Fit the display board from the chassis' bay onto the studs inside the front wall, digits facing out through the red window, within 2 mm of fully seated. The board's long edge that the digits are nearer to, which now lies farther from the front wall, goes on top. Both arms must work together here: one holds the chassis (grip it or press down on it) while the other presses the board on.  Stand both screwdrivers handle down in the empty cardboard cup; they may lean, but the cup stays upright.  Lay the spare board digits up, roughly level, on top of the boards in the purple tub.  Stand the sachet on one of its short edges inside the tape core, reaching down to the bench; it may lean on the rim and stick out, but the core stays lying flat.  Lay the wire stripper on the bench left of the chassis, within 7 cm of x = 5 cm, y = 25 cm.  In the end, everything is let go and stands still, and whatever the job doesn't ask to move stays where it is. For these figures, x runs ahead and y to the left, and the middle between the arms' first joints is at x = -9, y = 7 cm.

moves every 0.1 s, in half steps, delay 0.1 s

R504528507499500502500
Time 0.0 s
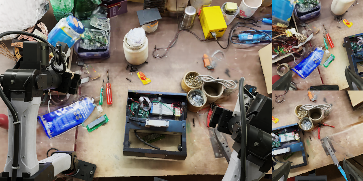C568 R576677297515587547595500470092 L444679333513589544596499473092

R508558514495500505500
R509568518496498507500
R509568518496498509481
R510570520499498511481
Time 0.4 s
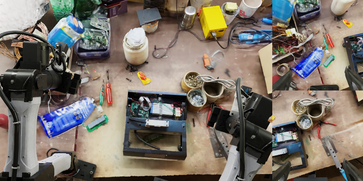C568 R578689299512589543595502470083 L444679333513589544596499473092

R507570519497496511491
R508574521497496511485
R508574523497496511485
R508572521497496511492
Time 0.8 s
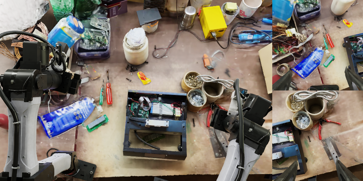C568 R580702302508591541595505470060 L444679333513589544596499473092

R508574521497496511485
R508574523497498513485
R508572521497498513492
R508574523497498513493
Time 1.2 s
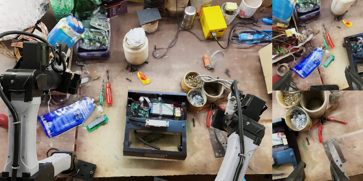C568 R581715305502593537595510470045 L444679333513589544596499473092

R508576523499498513494
R506572521499498513500
R505572519497498513500
R505566519499496511500
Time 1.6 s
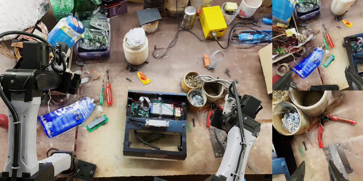C568 R583729309497594535594514470039 L444679333513589544596499473092

R507560519499498511500
R504550514499498511500
R502538514502498508500
R500532515502498506500
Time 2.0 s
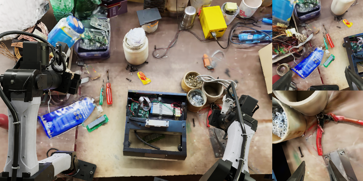C568 R584737310493594533594517470039 L444679333513589544596499473092

R499526513
R499522511
R497518511
R495518512
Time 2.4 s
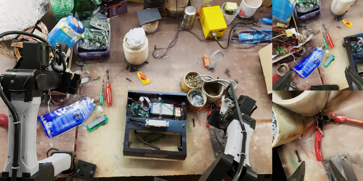C568 R585741311493594532594517470039 L444679333513589544596499473092

R495518512
R496520509
R496514509
R494508508
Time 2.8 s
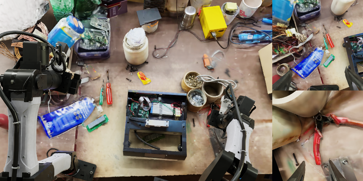C568 R585744312493594532594517470039 L444679333513589544596499473092

R494504508
R494502508
R494502508
R494502508
R494502508
R494502508
R493502506
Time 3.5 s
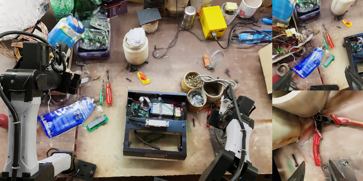C568 R585744312493594533594518470039 L444679333513589544596499473092

R495502503
R495500503
hold
hold
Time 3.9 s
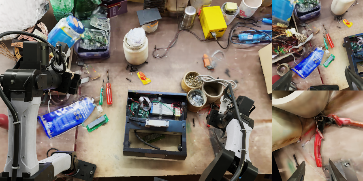C568 R584744313491594533594519470039 L444679333513589544596499473092

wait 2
R500504506
R498508509
R498510509
R499510511
R499510511
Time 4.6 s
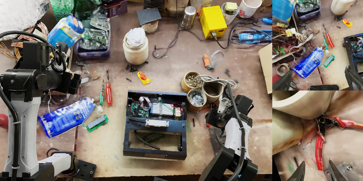C568 R584746314491594534594519471039 L444679333513589544596499473092

R499510511
R500510508
R502512508
R501512504
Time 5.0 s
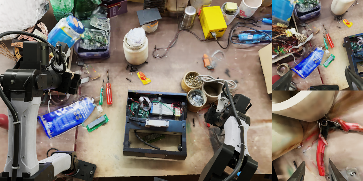C568 R583748316491594534594519471039 L444679333513589544596499473092

R501514502
R500516500
R501516502
R500518500
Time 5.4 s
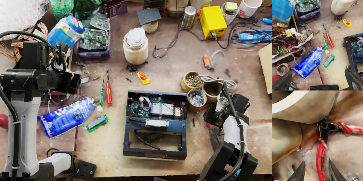C568 R583750317491594534594520471039 L444679333513589544596499473092

R502518499
R501512498
R501512496
R500500500500500500500
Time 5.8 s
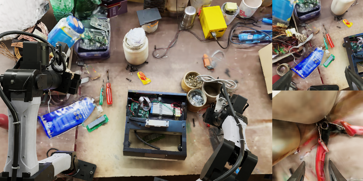C568 R583752317491594534594520471039 L444679333513589544596499473092

hold
hold
hold
R500502500500500500493
R500504500500500500493
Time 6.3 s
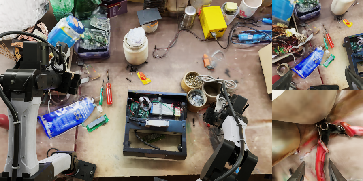C568 R583752317491593534594520471036 L444679333513589544596499473092

R500506500500500500486
R500506500500500500486
R499504498500500500486
R499504498500500500488
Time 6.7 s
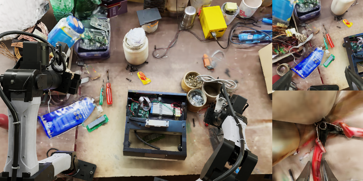C568 R583752317491593534594520471020 L444679333513589544596499473092

R500502500500500500489
R499502498500500500493
R499502498500500500493
R499502498500500500493
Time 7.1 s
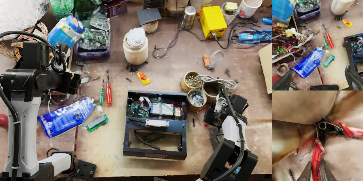C568 R583752317491593534594520471019 L444679333513589544596499473092

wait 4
R500482492
R502462483
R501434473500496500490
R505406472503494497490
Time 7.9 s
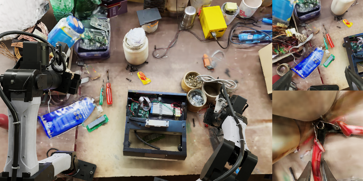C568 R580750312487595528593522470018 L444679333513589544596499473092

R497376472511484493490
R488356472518478489493
R462354475522472488493
R441366474522468488490
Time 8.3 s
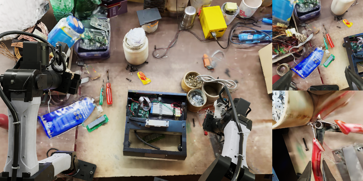C568 R575737303484595526595523476017 L444679333513589544596499473092

R433394481518470489490
R430416486516474491490
R434432485513478494490
R455448485511486495490
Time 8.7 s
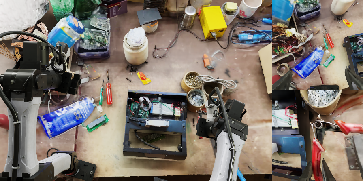C568 R561724298482594527598521493017 L444679333513589544596499473092

R450456484509488495490
R440462477505486497490
R425464468503486497490
R450470476503492497490
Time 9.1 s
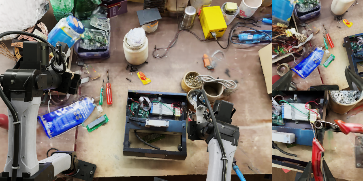C568 R551720295479594527598521503017 L444679333513589544596499473092

R452472476503494497490
R445476473503492495490
R430474469503488495490
R452476476503494497490
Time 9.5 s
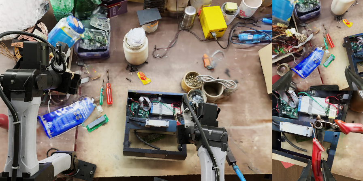C568 R540717292477594526597521512017 L444679333513589544596499473092

R455482477503498497490
R446484475501496496490
R432482471503492495490
R455482479
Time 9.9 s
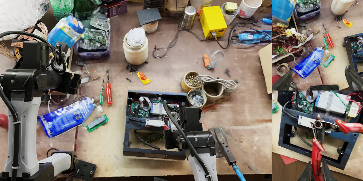C568 R528716288474594523596521521017 L444679333513589544596499473092

R457484480503500495490
R449488480503498495490
R435488480505494497490
R456488489505500497490
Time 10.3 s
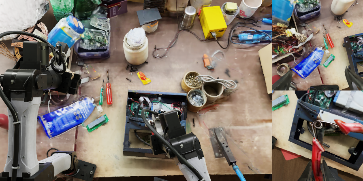C568 R517715283473594519594521528017 L444679333513589544596499473092

R455490495508500498490
R445492496507498496490
R430494494508494498490
R452492498508498498490
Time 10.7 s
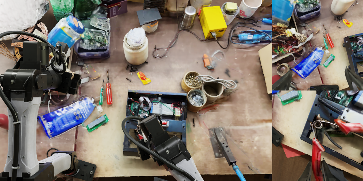C568 R505717279472595516591521536017 L444679333513589544596499473092

R451490503508500500490
R441492505510496499490
R424494504510492499490
R444486509511498501490
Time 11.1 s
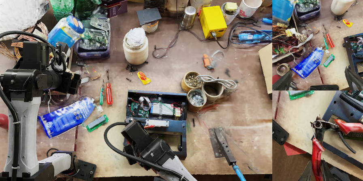C568 R496720276473595514589520541017 L444679333513589544596499473092

R442484514511498503490
R430484517514496505490
R417490514514490505490
R438486515514494505490
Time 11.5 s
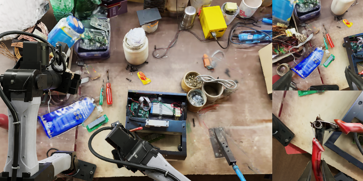C568 R486724274473596511586519547017 L444679333513589544596499473092

R439490520514494507490
R432496524514492507490
R421508521512490507490
R439500520512492505490
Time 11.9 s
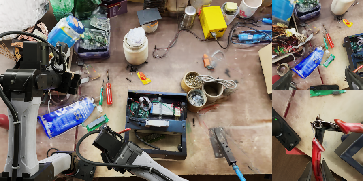C568 R476730274471595510583519552017 L444679333513589544596499473092

R444506523512492505490
R440514531513490509490
R434528532512486507490
R453518525509486504490
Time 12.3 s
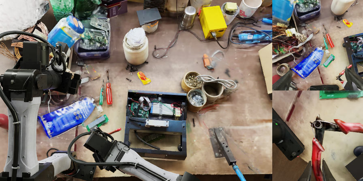C568 R468738275470595510580520556017 L444679333513589544596499473092

R464526522509486504490
R464532528510486508490
R472544526508484506490
R493548512504488499490
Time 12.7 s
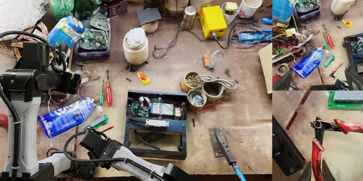C568 R463747278467594510576520562017 L444679333513589544596499473092

R502536508503492497490
R501522510
R499518513
R501510512
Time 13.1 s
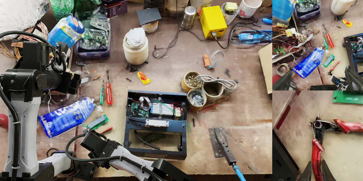C568 R462752278467594510574520564017 L444679333513589544596499473092

R503504512
R506504513
R506504513
R505504511504500499514
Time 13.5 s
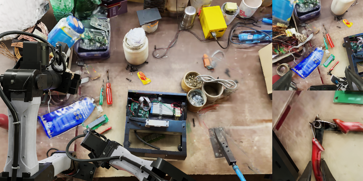C568 R462752278466594510574520564018 L444679333513589544596499473092

R505504511504500499506
R505504511
R509506512505500495500
R507504512
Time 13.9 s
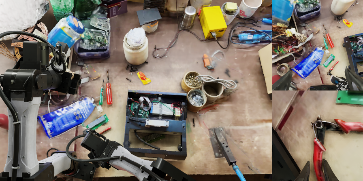C568 R462752277465593509573522564023 L444679333513589544596499473092

R507504512
R507504512
R508504514503500497511
R508504514503500497511
R510504514505500495506
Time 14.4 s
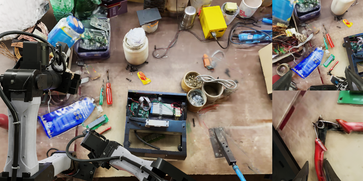C568 R461751277463593507572524565032 L444679333513589544596499473092

R513506517506502492500
R513506519508502492500
R513506519508502492500
R513500519506502492500
R513492519506502492500
R511480520508502492500
R508468521509502494500
R502454524510504497500
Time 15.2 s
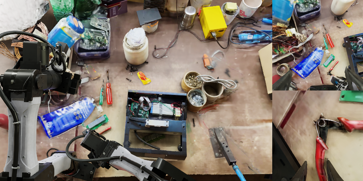C568 R462751276466594506573522565032 L444679333513589544596499473092

R495440528511502501500
R489440530512502505500
R480442532515502508500
R482448532515502508500
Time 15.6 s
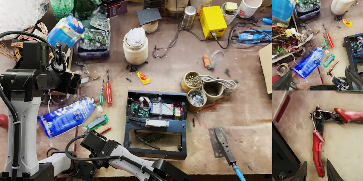C568 R464750275469595504574521564032 L444679333513589544596499473092

R485454531514502507500
R487454530514502507500
R485454531513502509500
R485454531513502509500
R485454531513502509500
R485454529513502509500
R485454529513502509500
R485454529513502509500
R485454529513502509500
R485454529513502509500
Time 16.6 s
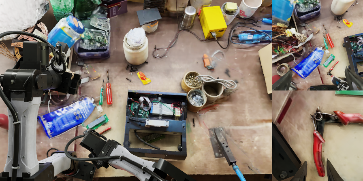C568 R464749276469595505574521564032 L444679333513589544596499473092

R488462526512502507500
R494478518509502502500
R501494510
R502500506
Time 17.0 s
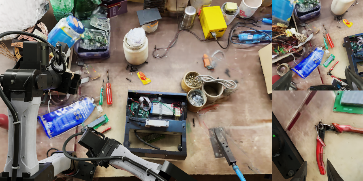C568 R462744278466593510574520565033 L444679333513589544596499473092

R502500506
R501500504
hold
hold
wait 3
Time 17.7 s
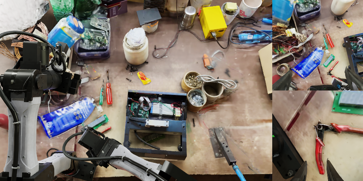C568 R462744279466594511574519565033 L444679333513589544596499473092

hold
R502504501
hold
R508484500
R516464500498502501500
R529452507492518502500
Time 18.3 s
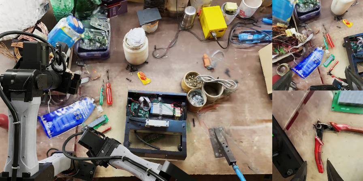C568 R465742278469595509575518564033 L444679333513589544596499473092

R535446514487532506500
R541454516481542507500
R545464513477548508500
R544468511475550509500
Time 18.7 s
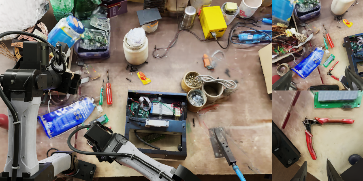C568 R473735282472596509586521546033 L444679333513589544596499473092

R543468507474550511500
R543468507474550511500
R543468507474552511500
R543472507474552511500
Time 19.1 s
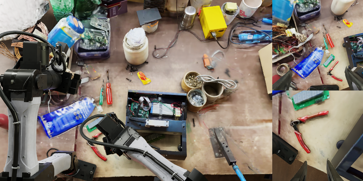C568 R482731284473596506594525523033 L444679333513589544596499473092

R541472508474550513500
R541474508474550513500
R541474508474550513500
R542476510477550514500
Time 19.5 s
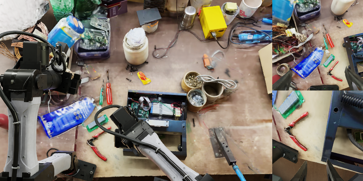C568 R491727287472596503596528494033 L444679333513589544596499473092

R542476510477550514500
R543478507475550515496
R543480507475548515500
R542480510477548516500
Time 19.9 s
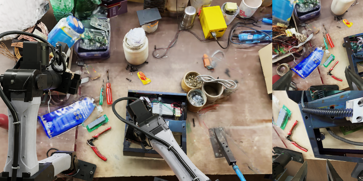C568 R501725290469595501589529465030 L444679333513589544596499473092

R542478510477548516500
R536480509479544516500 L521516486499510502500
R531482508481540515500 L544532472495522505500
R522486506483534515500 L553540465494526508500
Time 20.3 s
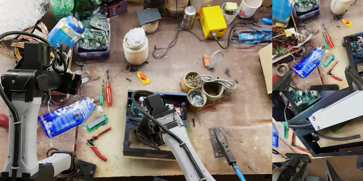C568 R509722292465594500576529442030 L447681331515590541595499468092

R524486506485534514500 L554538463496528507491
R525484508485534514500 L554540463496528509491
R524486506485532514500 L550538464496526509500
R523484508486532516500 L550538464499526511490
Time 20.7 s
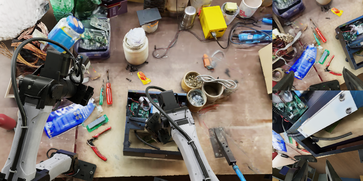C568 R516720294462592501564527428030 L458688324519592535587501451084

R525486508484534517500 L552540463499526511490
R523488508485532514500 L548538464499522511495
R523490510485532514495 L548538464499522511489
R525492510484534517495 L550540464499524511489
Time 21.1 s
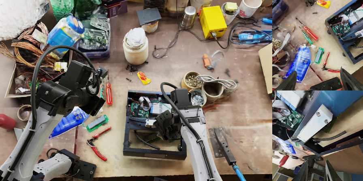C568 R523718296457590503547525416026 L469695317520594529576504435067

R523494510484532517500 L546536465499522511495
R523496510482532517500 L546538465501522510490
R526496512480534518500 L551542466501524512490
R524498512482532517500 L548542469499522513495
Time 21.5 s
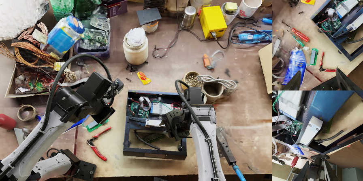C568 R529716297454589504533522408025 L477700311521594526565507424055

R524496514482534517500 L548546471499522513489
R526496514482534517500 L550550470500524515489
R524496514484532517500 L546548469499524513495
R524496514484532519500 L546550469502524514492
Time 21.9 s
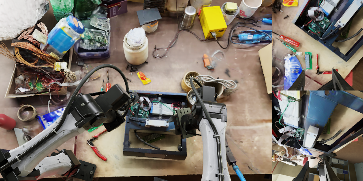C568 R535715299451587507515517403025 L487706305519596522551509414045

R526494514482534519500 L548550469502526514492
R524496514484534519500 L544550470502524514500
R524496514485534521500 L542554472504526514500
R526494514483536521500 L546556469504528514500
